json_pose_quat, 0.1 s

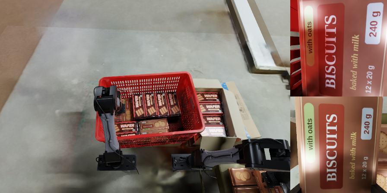R -113 -562 592, -34 0 -94, -3 100 1, 72. L 384 267 392, 29 21 -93, 11 -98 -18, 85. Camera -104 46 1480, 48 0 -88, -1 -100 0
{"right": {"position": [-0.113, -0.562, 0.592], "rotation": [0.171, 0.017, -0.985, -0.001], "gripper": 0.072}, "left": {"position": [0.384, 0.267, 0.392], "rotation": [0.098, -0.983, -0.042, -0.151], "gripper": 0.085}}

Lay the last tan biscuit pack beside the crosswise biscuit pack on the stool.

{"right": {"position": [-0.113, -0.566, 0.577], "rotation": [0.171, 0.017, -0.985, 0.002], "gripper": 0.067}, "left": {"position": [0.391, 0.257, 0.392], "rotation": [0.029, -0.985, -0.046, -0.162], "gripper": 0.083}}
